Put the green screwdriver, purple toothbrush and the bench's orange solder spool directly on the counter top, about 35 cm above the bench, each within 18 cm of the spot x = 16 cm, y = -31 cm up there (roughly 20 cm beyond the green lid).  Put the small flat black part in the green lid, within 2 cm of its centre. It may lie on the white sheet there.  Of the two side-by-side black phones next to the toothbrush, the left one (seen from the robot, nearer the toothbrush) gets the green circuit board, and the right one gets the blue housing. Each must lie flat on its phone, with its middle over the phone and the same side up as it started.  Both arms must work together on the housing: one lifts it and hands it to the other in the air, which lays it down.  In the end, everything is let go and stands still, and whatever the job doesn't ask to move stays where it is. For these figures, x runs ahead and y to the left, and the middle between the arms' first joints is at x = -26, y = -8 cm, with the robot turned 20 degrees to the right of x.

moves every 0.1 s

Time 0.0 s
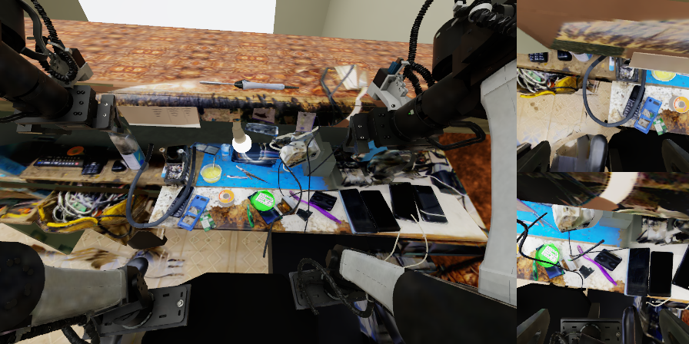C549 R559565326495588547599500510094 L420566333495589545599500511094

R499503501502497500495 L507502499501498500495
R498506502503494500495 L513505497503496500495
R496512502506490500486 L526507491505493500488
R495513501508486500488 L535504486509490500491
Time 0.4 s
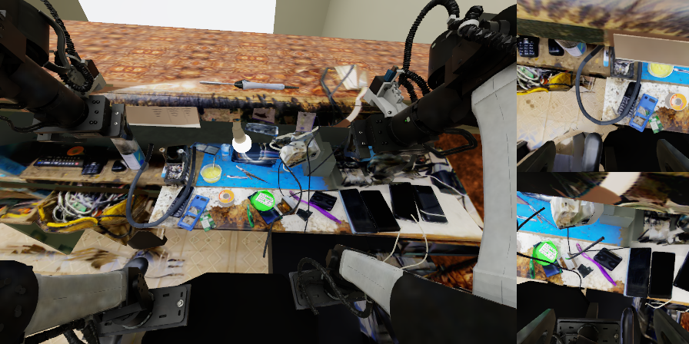C549 R559569326494588546599499514081 L426570331496590544599499511083

R493517500512482500478 L543501482513489501483
R491519501514479500484 L544501481515486500488
R490526502515476500476 L542502484515486499484
R490528503516474499484 L538502487515486499490
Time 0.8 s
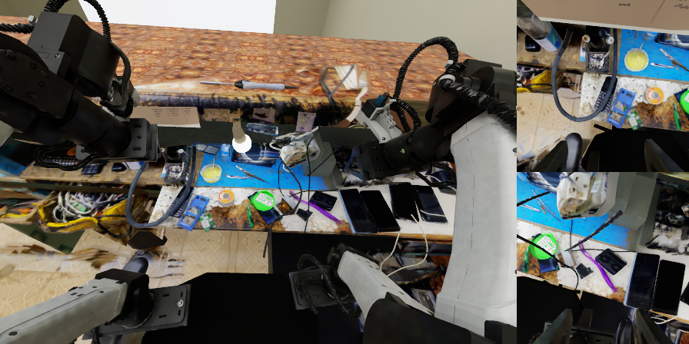C549 R559579323487585551596499527051 L446573324496585553600499510062

R492531505516474499480 L536504491516486498486
R493532506516474499488 L537505494517486496491
R495536510516474499486 L542511496518485494487
R496539512516473499492 L548516499518485492491
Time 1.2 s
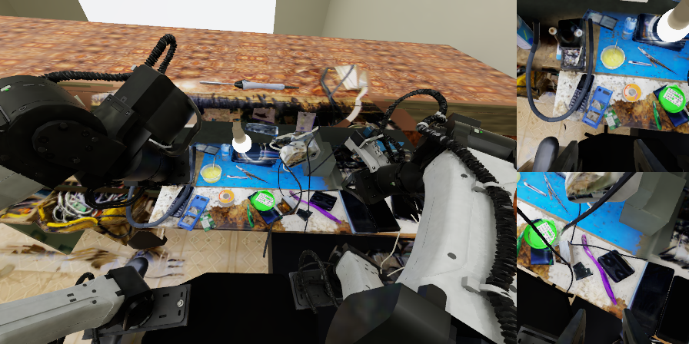C549 R559594323476581554589497545029 L464579318498579561600497508045

R497541516515474499495 L554528502516486491491
R498542518514475498500 L557537506514487491495
R499542519511476500500 L555547511512488493500
R500542518510478501500 L553551513511490494500
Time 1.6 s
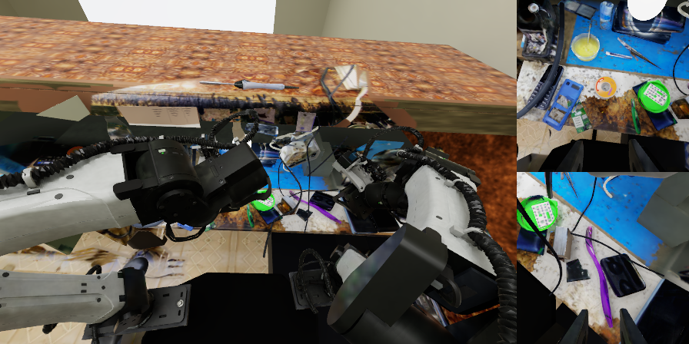C549 R560611325464578551577495563027 L483596317496576565599496511039

R499537517508482502500 L548551515510490494500
R497535515507485502500 L546550515510490495500
R495527513506490503500 L539547514508492497500
R493523511504495504500 L533544512507493499500
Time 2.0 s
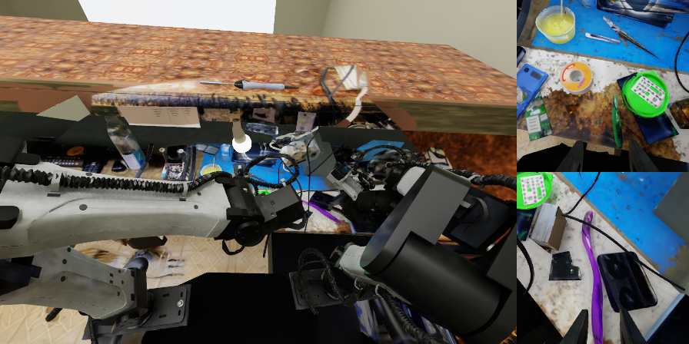C549 R561624329457578546570496572027 L497616319491574566599496517039

R489517508503497505500 L521537512506495501500
R487512506501498506500 L514533513505497502500
R487508503500499507500 L503523511505498503500
R486506499499500508500 L493517509504498505500
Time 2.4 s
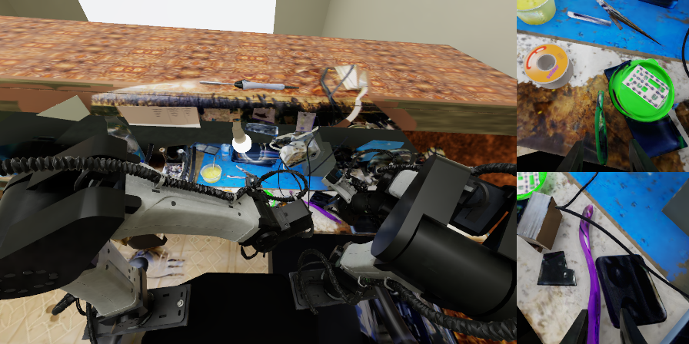C549 R560629330456577546567495574027 L502628321490574566598497518039

R487503498499500508500 L490509506503499505500
R487500498499500508500 L490504506503499505500
R488498498499500507500 L491500505503499505500
R488497498499500507500 L491500504503499506500
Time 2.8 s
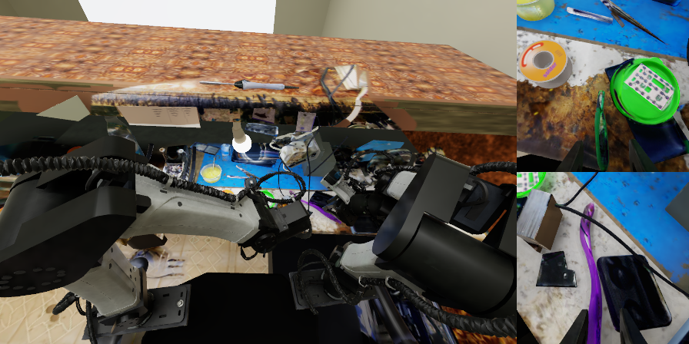C549 R559630330456577545567495574027 L502629321490574567598496519039

R489497497499500508500 L491500504503500506500
R489497497499501508500 L491500504503500506500
R490498497499501507500 L491500503502500506500
R492499496498501505500 L493501502502500505500
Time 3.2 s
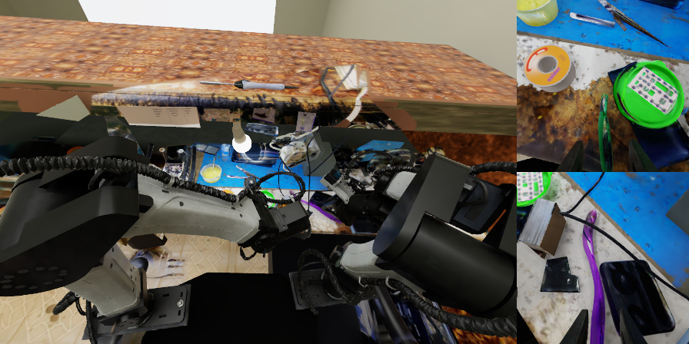C549 R558630330453575546568497574027 L501629322488572568598499519039

R494500497498500504500 L495500501501500503500
R496500497 L497500500
R498500497
R499500498
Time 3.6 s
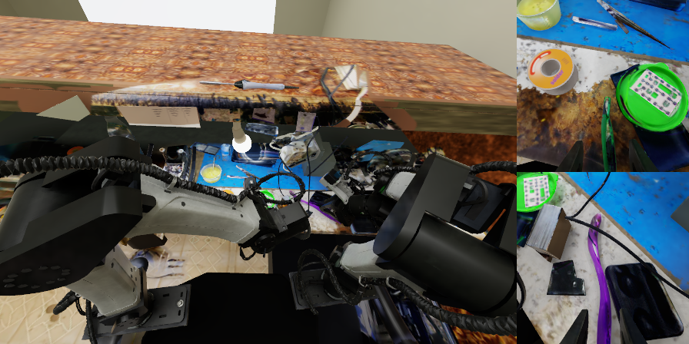C549 R556629330451574545568500574027 L500629323487571569598500519039

hold
hold
hold
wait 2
R503499496501497499500 L506499499500498497500
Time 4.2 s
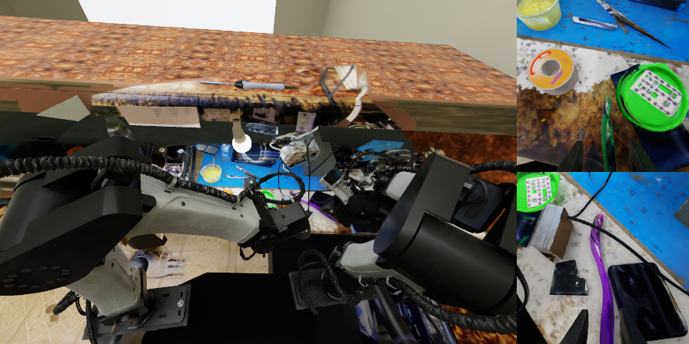C549 R556630329450574545568501574027 L500629323487571569598500519039

R504501491501495498500 L512499499501496494500
R506501491502495498500 L514503499501496494500
R510501494503495497500 L515505500502496494500
R511505497503496496500 L510509501501497496500
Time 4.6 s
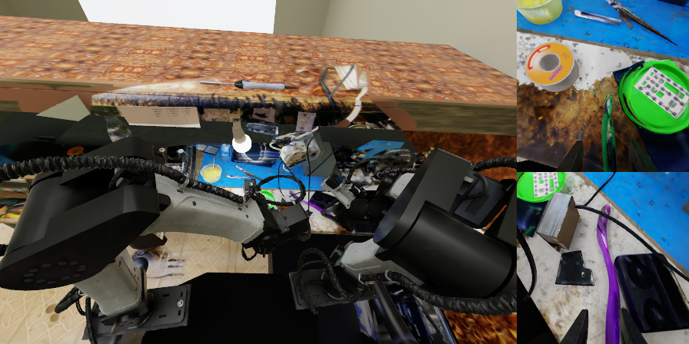C549 R557631326449575543566502575027 L500632323484572568598501521039

R512509500504496496500 L506512501501498497500
R510512504504498496500 L506511502501499496500
R509515508504500496500 L506512504502499496500
R506515508504500496500 L506511503502499496500
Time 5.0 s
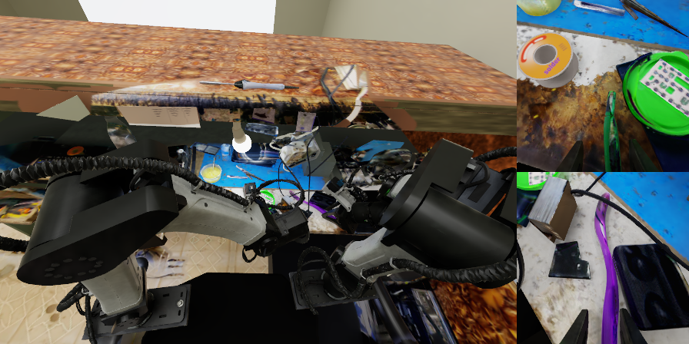C549 R559634326448574542565501576027 L500635322483572567598502522039

R504515505502501497500 L506510501501499497500
R503511503 L506508501501499497500
R502508501501501499500 L505507501501500497500
R502507501 L505508500501500497500
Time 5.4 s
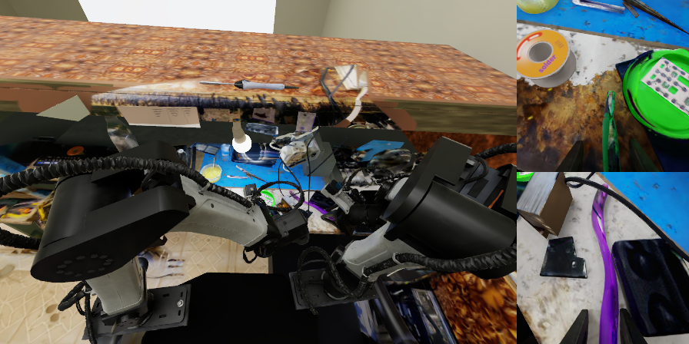C549 R559637326449574543565501576027 L500637323483571568598502522039

R502507501 L504509499500500497500
R502507500500500498473 L504509498499500497462
R503508499499500497473 L504510498499500498462
R503508498498501497488 L503510497498500498486
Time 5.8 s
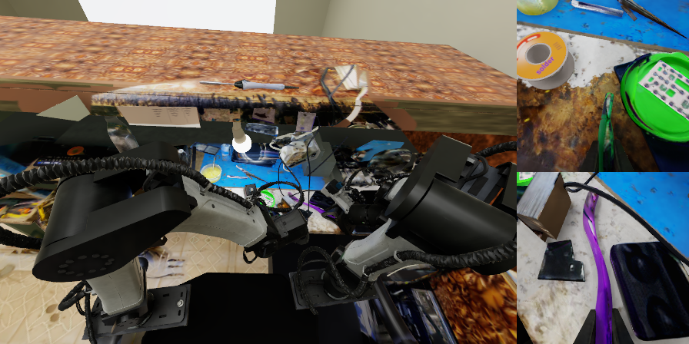C549 R559637327448573544565500576013 L500637324484570570598501522012

R503508498498501497488 L503510497498500498489
R503508498498501497488 L503510496497500498489
R503508498498500497490 L503510496497500498489
R503502493498499497490 L501507495497500500490
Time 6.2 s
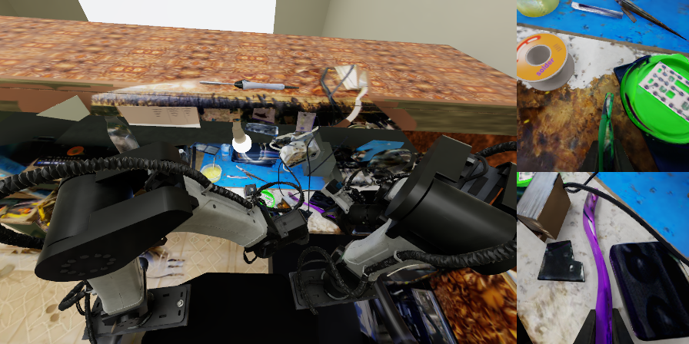C549 R559637327448573545565501576013 L500637324483569570597501522012

R502497488497498498490 L499502495496501501490
R506490483496497498490 L498494494496501501490
R509485479496496497490 L498486494495501502490
R516481479496495495490 L498479494495501502490
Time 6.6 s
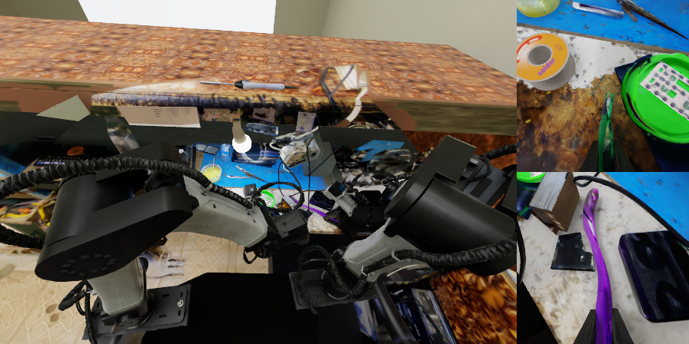C549 R560636323447574542565504576013 L500637323482570569597503522012

R519480480497494493490 L499473495496501501490
R520481479497495493490 L503469497
R520483478497495494490 L507467500500500496490
R518479484498498495490 L510464501501500494490
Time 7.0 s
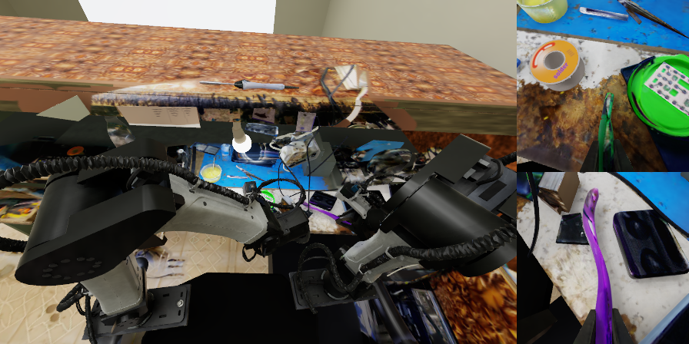C549 R567631319451577540566502575013 L498633322480571567597506522012

R516476491499499495490 L510461502501500494490
R509480495500499497490 L509466501501500494490
R504487495 L508474501501500494490
R501494495 L505483500500501496490
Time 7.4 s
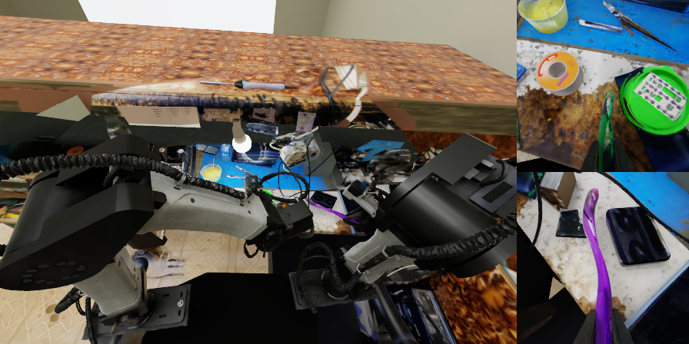C549 R570628318453578541566501575013 L500628323482571568597504522012

R501497496 L505487500500501496490
R500500500500500500490 L500500500500500500490
hold
hold
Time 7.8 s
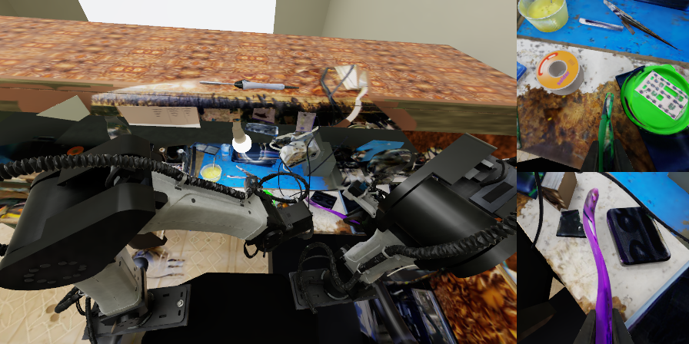C549 R570628318453578541566501575013 L499629323481571568597505522012

L501498500
L502497501
L502497501
L502497501
L502497501
L501497501
L501497501
L501497500
L501497501
L502497501
L501497501
L501497501
L502497500
L501498500
L501497501
L501498501
L501498500
L501498500
L501498501
L501498500
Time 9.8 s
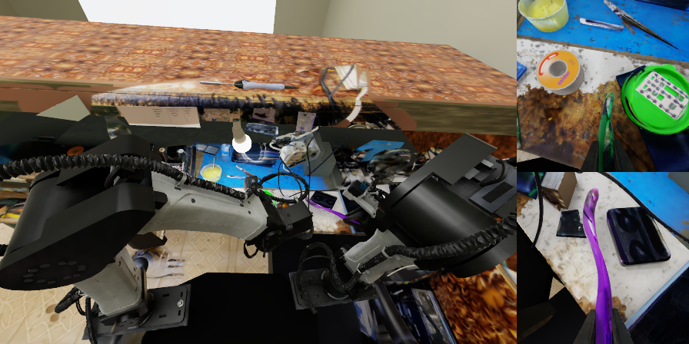C549 R570628318453578541566501575013 L499629323481571568597505522012

hold
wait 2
R503492498499505501490 L498494500500501501490
R506484495499509503490 L495489499499502503490
R513469493500517504490 L492480499499503504490
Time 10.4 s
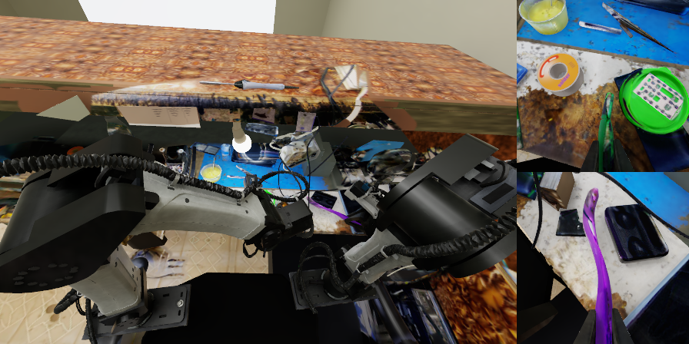C549 R571627317454578543570502572013 L500626323483571568598504521012

R519456492501523504490 L488474498499504506490
R526442491503530503490 L484465498499505507490
R527434490505534504490 L481459498499506508490
R527431487508536504490 L478452498499507508490
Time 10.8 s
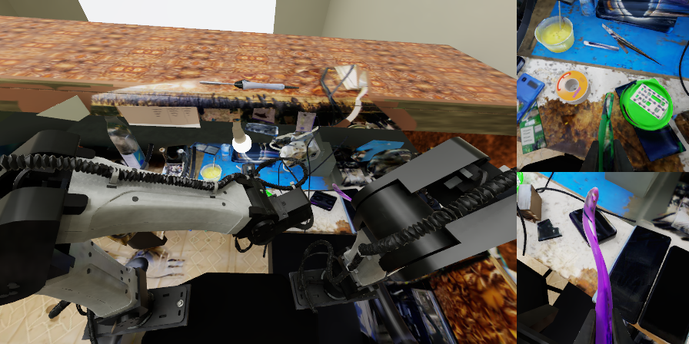C549 R583611313473577558589497546013 L497614323486570570599503517012

R526430486510536503490 L477447498499508508490
R525431484511536502490 L476446498500508508490
R525431483512535500490 L477446498500508508490
R526431481513536499490 L477448498500508509490
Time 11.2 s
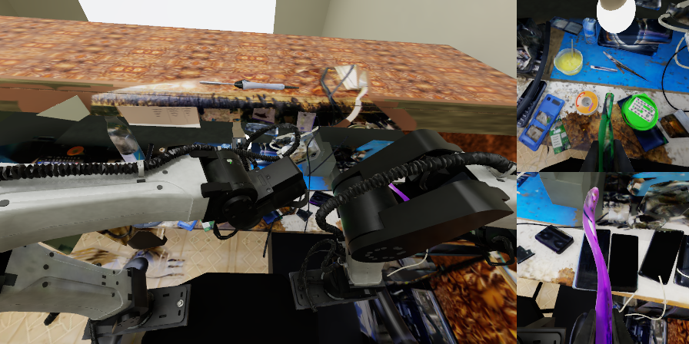C549 R595591305502572569599490508013 L493595323492568573600501510012

R527432481513537499490 L477449498500508508490
R525429483513537499490 L477449497501509508490
R523426487514536499490 L477449497501509507490
R512424499514529500490 L478449497501510507490
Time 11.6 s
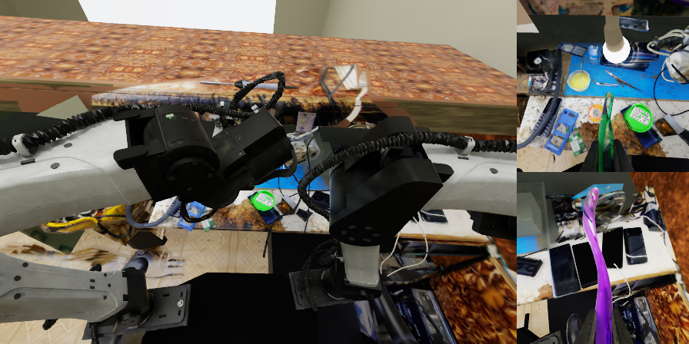C549 R604571298532565569594487469013 L487575323497565576600501503012

R502426510514522501490 L479450498501510506490
R486430528513509502490 L481451497500510506490
R475435541513500503490 L484452496499511505490
R466442550512491504490 L488454501499513504490
